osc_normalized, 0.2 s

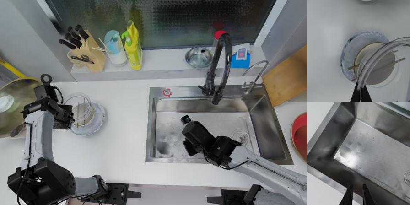R 226 -71 331, 44 27 -86, 50 -86 -1, 17. L 282 474 388, 23 23 -95, 97 0 23, 3. Camera -1 0 1068, 48 12 -87, 6 -99 -10

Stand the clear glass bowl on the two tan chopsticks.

[0.000, 0.000, 0.000, 0.000, 0.000, 0.000, 0.64, 0.004, -0.002, -0.037, 0.000, 0.000, 0.000, 1.00]
